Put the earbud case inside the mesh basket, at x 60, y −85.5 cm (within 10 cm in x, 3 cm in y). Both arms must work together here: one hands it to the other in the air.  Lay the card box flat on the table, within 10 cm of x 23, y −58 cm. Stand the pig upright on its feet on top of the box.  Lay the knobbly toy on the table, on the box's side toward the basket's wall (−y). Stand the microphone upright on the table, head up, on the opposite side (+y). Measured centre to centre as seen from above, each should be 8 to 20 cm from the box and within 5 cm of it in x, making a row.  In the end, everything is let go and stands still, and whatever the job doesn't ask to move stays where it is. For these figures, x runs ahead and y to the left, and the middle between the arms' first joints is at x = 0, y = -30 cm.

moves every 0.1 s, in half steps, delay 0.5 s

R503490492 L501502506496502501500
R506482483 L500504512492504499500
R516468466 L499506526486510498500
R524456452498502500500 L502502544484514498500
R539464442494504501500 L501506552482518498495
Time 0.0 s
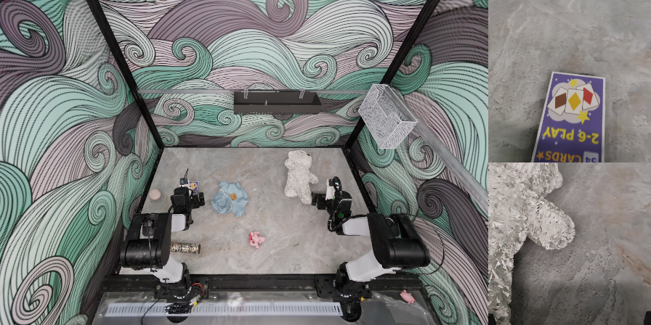C550 R595706378502548588600502496097 L434709378487556582599501515096

R546480433486504502500 L503516550478520499495
R549506425478504503500 L504528544475520497495
R527520444478500503500 L504520528482516498500
R523524445478498505495 L504514518490510499500
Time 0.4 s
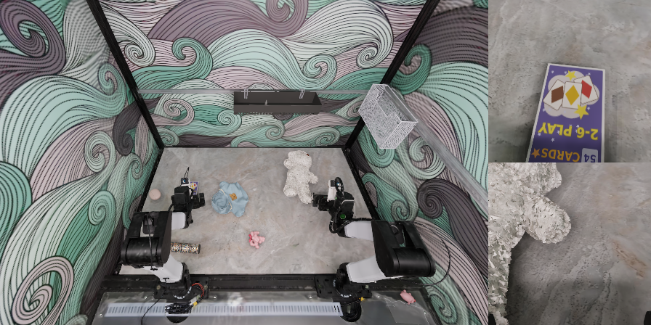C550 R597703374503548587600502495097 L435711379490561579599500513096

R528524440476500505495 L503510510496508501500
R545514429478504505495 L502510516
R528506450484500504500 L500502518
R522508451484496504495 L499494520
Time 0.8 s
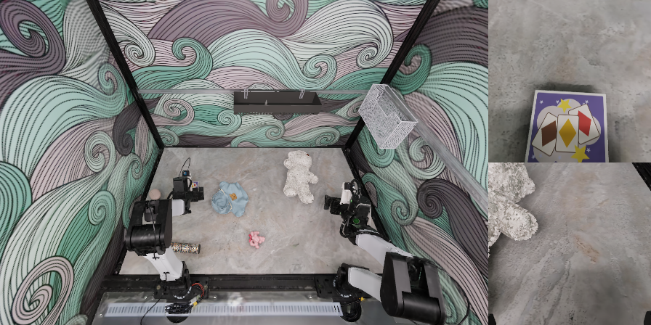C550 R607697365509550586599503488097 L434713387496569573600500506091

R525508448482496504500 L498496518
R542498438484502504500 L498498518
R527486460490498501500 L498498518
R521484461490494501500 L498498514
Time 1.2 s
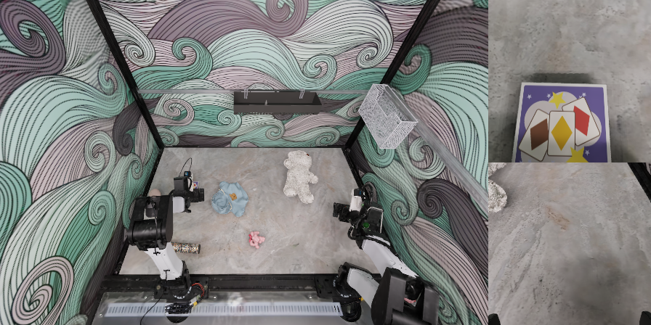C550 R614699356513558580598504481091 L435717386498572569600499503090

R522486455488494504500 L500498512
R536486439488500504500 L499498510
R521484459492496501500 L499498510
R512486456492492501495 L499498510500500500495
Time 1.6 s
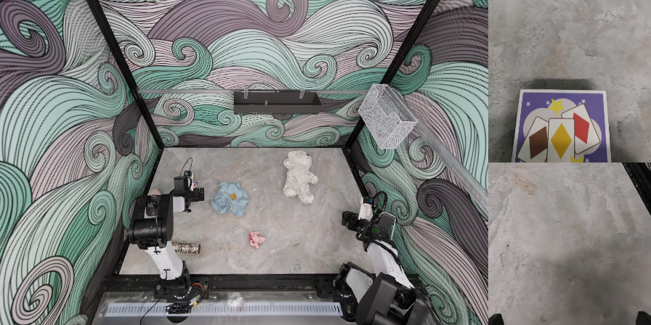C550 R621702345516567573597505475087 L435717387499571570600500502090

R514488450490492503495 L499498506500500500495
R528486434488498504500 L499498504500500500491
R516484455492494501500 L500498502500500498491
R508488455490490503495 L500500502500500498491
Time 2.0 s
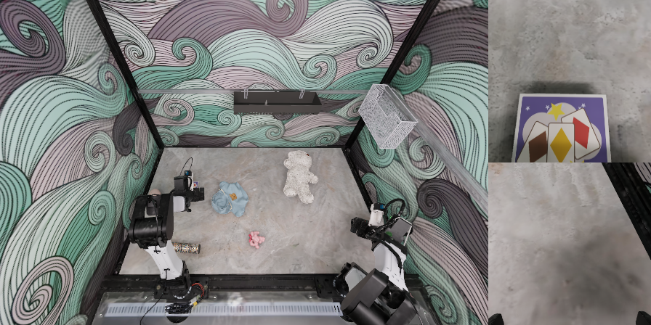C550 R628703336518573566595505469087 L435717388499571570600500502090

R507492447491492505495 L500500500500500500491
R519490431489496506500 L500500500500500500491
R508488455492492503500 L500500500500500500491
R502490455492490503500 L500500500500500500491
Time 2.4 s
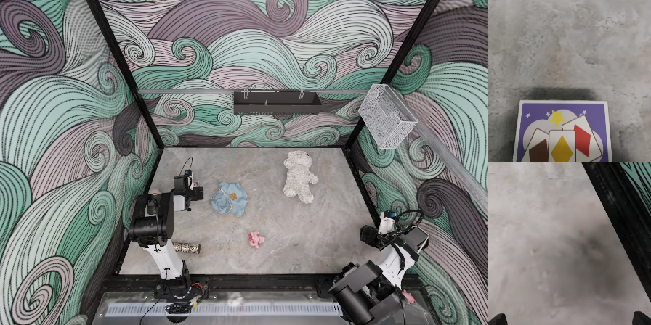C550 R633703326520577560593504464083 L435717389499571570600500502081

R503490447493492505500 L500500500500500500491
R513490428491498505500 L502500500500500500491
R506490453495494505500 L502500500500500500491
R500492454495490505495 L502500500500500500491
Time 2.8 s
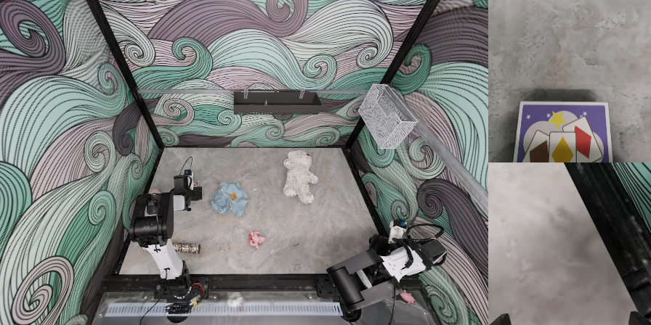C550 R638703315521582554591504459078 L435717389499571570600500502068

R501490445493492505495 L500500500500500500491
R510490426491498505500 L500500500500500500495
R506490451492496503500 L500500500500500500495
R501494449491494505500 L502500500500500500495
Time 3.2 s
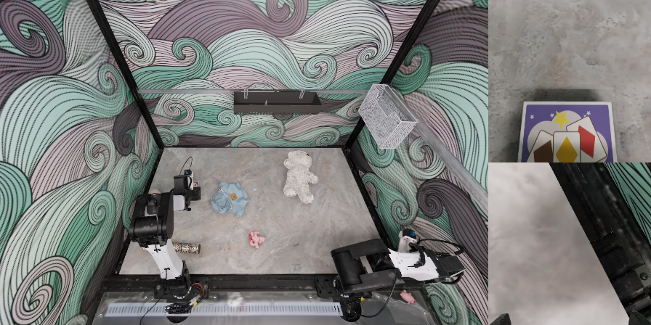C550 R641703304521585548590503456078 L435717389499571570600500502055

R502496441489496506500 L500500500500500500506
R508496426487500508500
R505496443489498506500
R502494455491496505495
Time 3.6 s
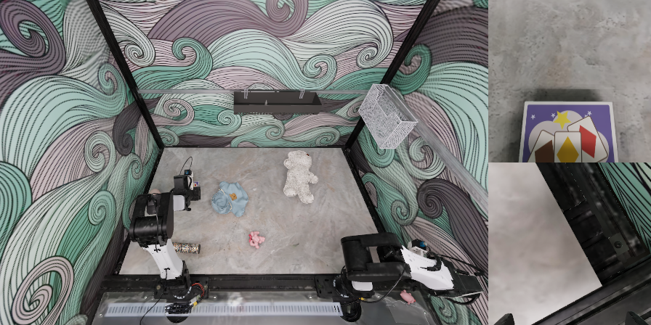C550 R644703294521588543588502453073 L435717389499571570600500502055

R497496462493496507495
R499494462495498507495
R500496466495498507500
R497494474497496506500
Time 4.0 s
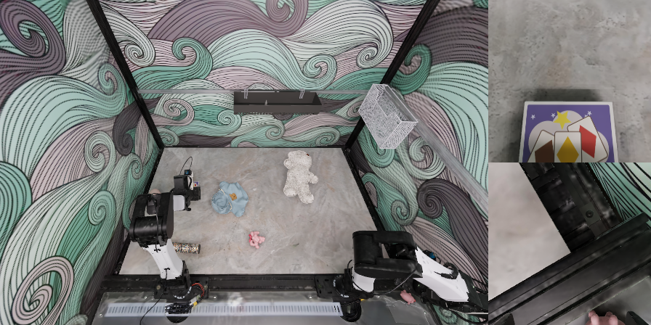C550 R647703284522590537587499451073 L435717389499571570600500502055

R495494480497496508500
R494494485499498508500
R494496485499498508500
R492496485499498508500
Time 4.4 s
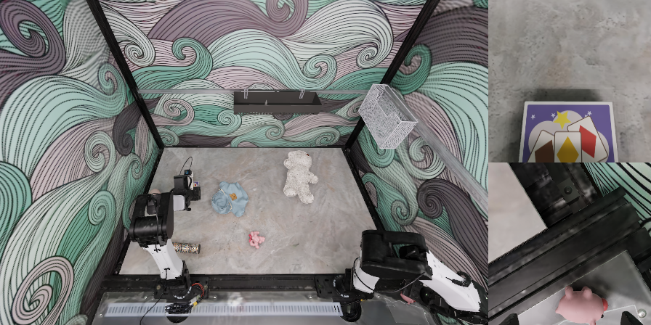C550 R648703276522592533586497450067 L435717389499571570600500502055

R494496485499498506500
R493494493501498506500
R492494497503498506500
R492494501503498506500
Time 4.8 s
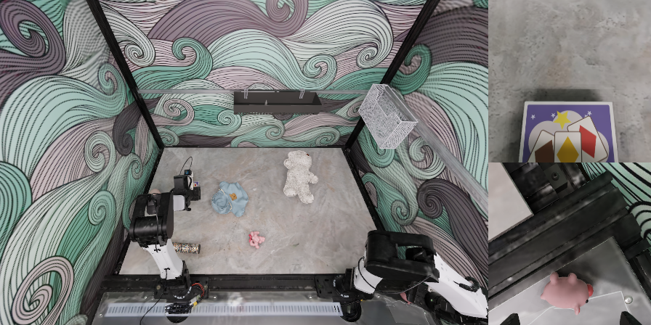C550 R649703273521593530586497450066 L435717389499571570600500502055

R492494503503498506500
R492494503503498506500
R492494503503498506500
R492496503503498506500
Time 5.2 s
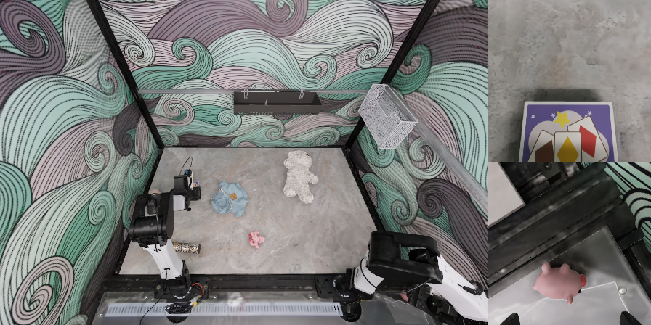C550 R650703270521594529586496449066 L435717389499571570600500502055

R492498503
R492500503
R496500503
hold
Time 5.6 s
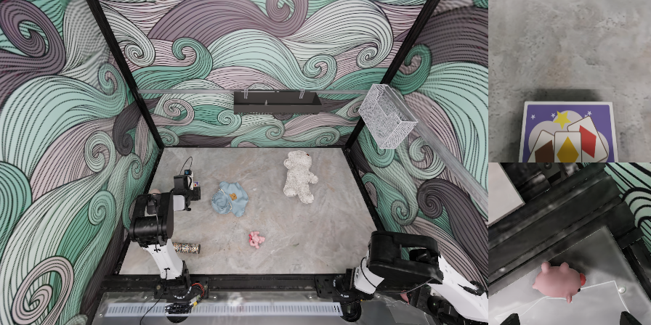C550 R650703270520594529586497449066 L435717389499571570600500502055

hold
hold
R509502505513502488500 L500486500
R516504512525504477500 L500474500
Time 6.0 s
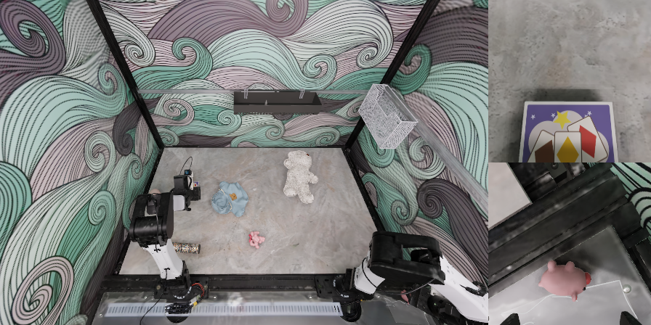C550 R649703270518594530587499450066 L435717389499571570600500502055

R522506517534504467500 L504446497
R525510525539502463500 L507420495
R523512523534502465500 L527404492
R519512520527502472500 L546398494508502501500
R512514517521502477500 L565406489508504501500
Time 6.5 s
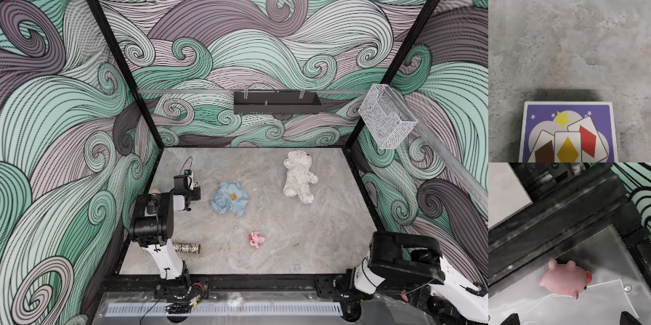C550 R649703270520593531586499449066 L435717389499571570600500502055

R510508515516500484500 L547434490
R506512513515502488500 L545442488504500501500
R502516514513502490500 L549440488
R498522512513504494500 L567430485508500501500
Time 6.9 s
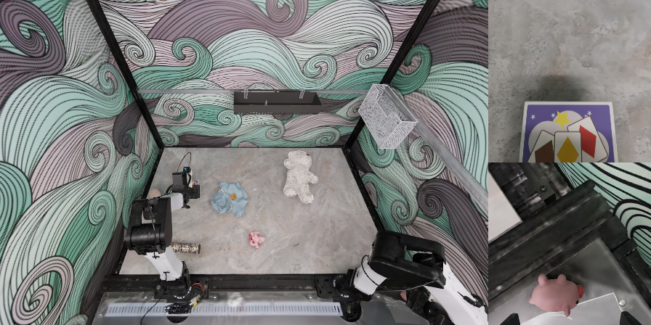C550 R651705270533584543583496445066 L436710388499573568600499501055

R498518512511502494500 L552430493512500500500
R500516512511502494500 L548432494512498500500
R498516512509502495500 L549438491510496501500
R496518513510502497500 L569436487510500501500
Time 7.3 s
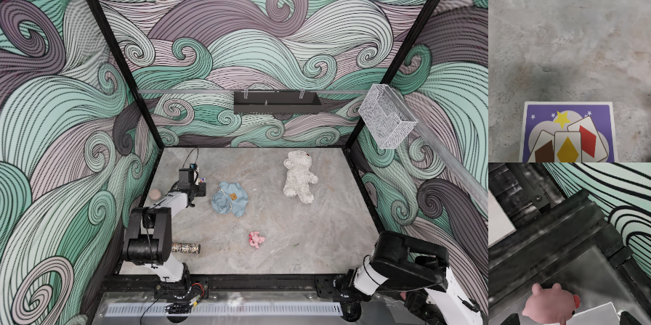C550 R652706271538580546582494443066 L446703385503574567600499497055

R496514513510502497500 L552440493510498501500
R498514512510500497500 L550442493512496500500
R500514514508500497500 L553446491512494500500
R498516516508500497500 L571446485512498500500
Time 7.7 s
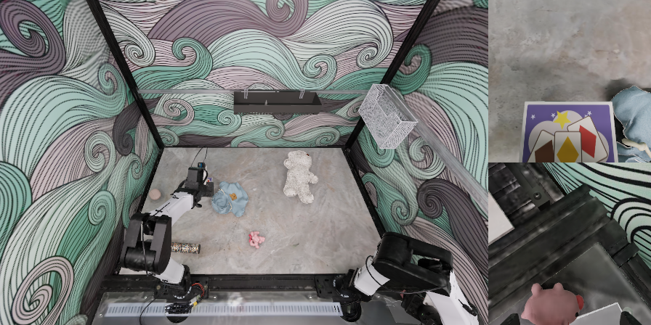C550 R651709270539579547581495442066 L456698382505574567600499494055

R498512516508500497500 L553446491512498500500
R498512514508500497500 L550446493514496498500
R498512514508500497500 L554450493512494498500
R498514516508500497500 L573454486512498498500
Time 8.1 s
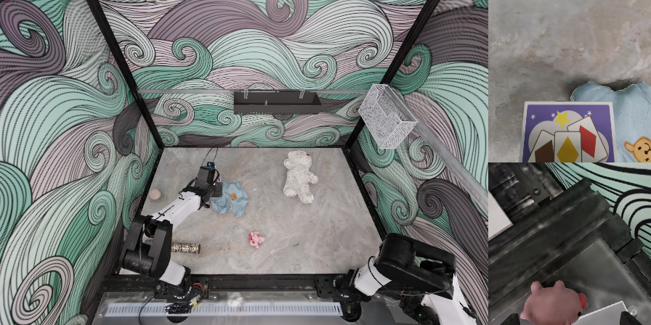C550 R651711270539579548581496441066 L467694379507575566600499491055

R498512516508500497500 L556458493512496498500
R498510516510500497500 L552470493510494501500
R496510515510502499500 L553480491506494501500
R496512517510500499500 L571480487506496501500
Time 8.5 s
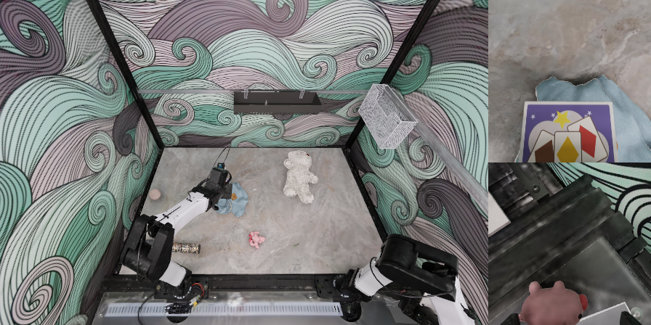C550 R651712270539579548581496441066 L477692376509575566599500488055

R496510519510500499500 L554478493508496501500
R496510517508500497500 L552476493508494501500
R496510517508500497500 L556478493508494501500
R496510517508500497500 L573480488508498501500
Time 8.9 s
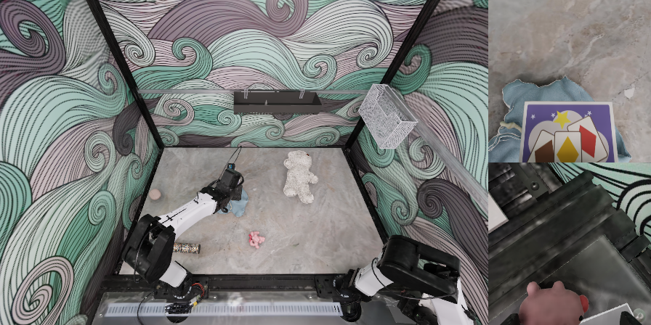C550 R651713270539579548581496441066 L489689373511573567599499485055

R498510516508500497500 L555482491508498501500
R496510517508500499500 L551484491508496501500
R494510519510500499500 L554484493508494501500
R494510519510500499500 L573484488510496499500
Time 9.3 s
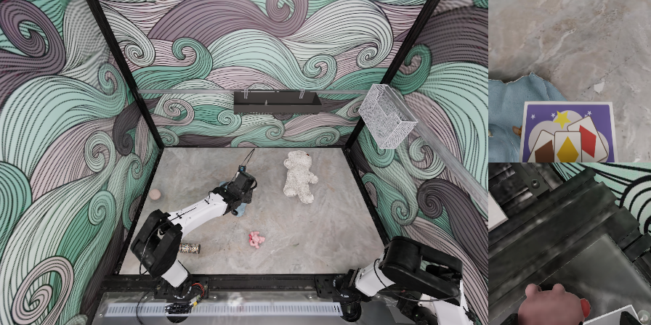C550 R650714270539579548581497441066 L500689370513574567598499482055

R494508519510500499500 L555484491510496499500
R494506519510500499500 L553488491508496501500
R494506517510500499500 L556488493508496501500
R494506519510500499500 L573490490508498501500
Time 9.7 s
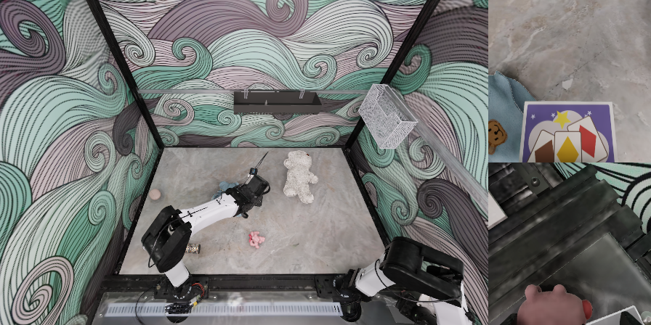C550 R650715270539579548581497441066 L511689367515574566598499479055

R494504519508500499500 L555490489508498501500
R496502515508500497500 L553494487508496501500
R499500510506502497500 L553496491508496501500
R499500510506502497500 L571498489510498501500
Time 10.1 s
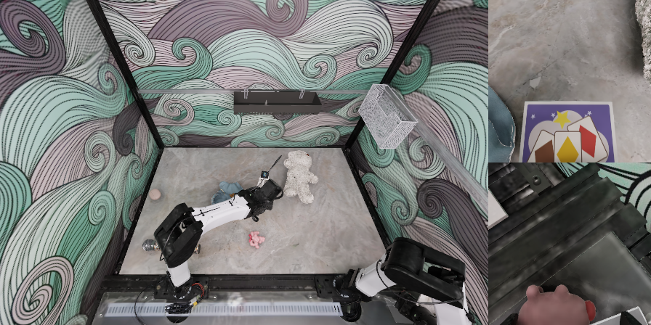C550 R650716271538579549581498441066 L522690364516574566597499477055

R499500510 L553498491508498501500
R501498504502500498495 L551504487508496501500
R502498502502500498495 L551506489508494501500
R500498500500500500491 L567510489510494501500
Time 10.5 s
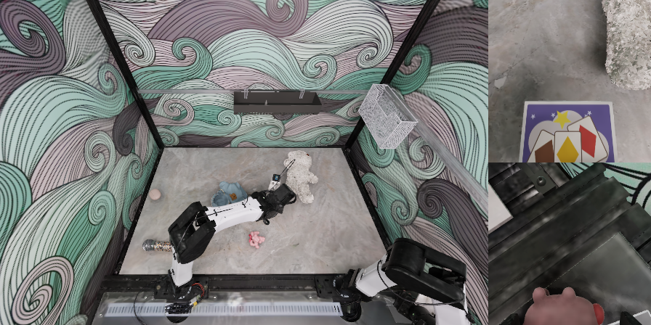C550 R649717272538578550581499441066 L533692361518574565597499474055

R500500500500500500491 L547506490510496501500
R500500500500500500491 L545512488508496503500
R500500500500500500491 L545514492508496503500
R500500500500500500491 L563520492510496501500
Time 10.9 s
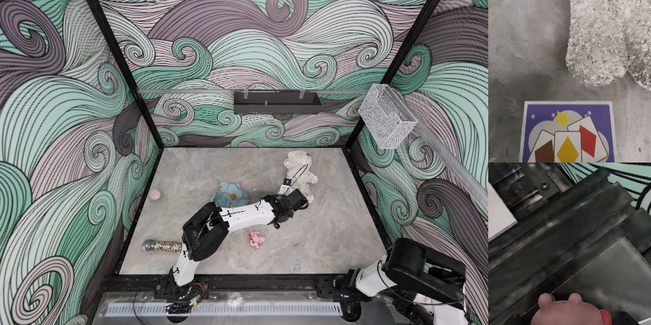C550 R649717273538577552581499441064 L543695359520574564596499471055

R498500500500500500491 L545516490508498503500
R500500500500500500491 L547514490510498501500
R500500500500500500491 L554508495512498496500
R500500500500500500491 L559500500513498492500
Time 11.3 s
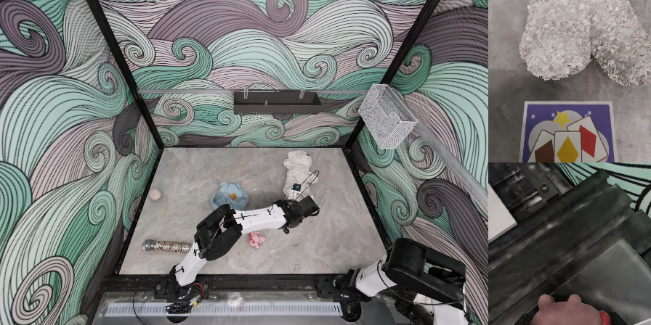C550 R649717273539576552581499441050 L554700356521574564595499470055

R500500500500500500495 L552510497511500492500
R500500500500500500495 L542512496511500494500
R500500500500500500495 L533502502511498494500
R500500500500500500506 L523502503511496494500
